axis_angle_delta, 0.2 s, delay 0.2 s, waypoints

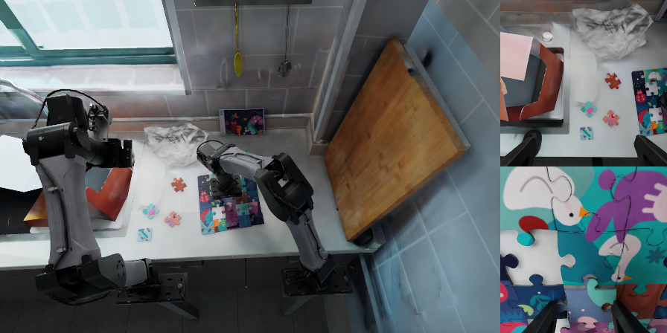R 290 19 17, -1 -1 -100, 11 -99 0, 52. L 272 301 313, 49 2 -87, 1 -100 -2, 92. Camera -163 -34 919, 54 -3 -84, -4 -100 1

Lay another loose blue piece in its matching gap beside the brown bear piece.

right position: 0.1 -0.1 1.2; rotation: 0.68 0.73 -0.08 0.3; gripper: 4.6
left position: 0.0 0.0 0.0
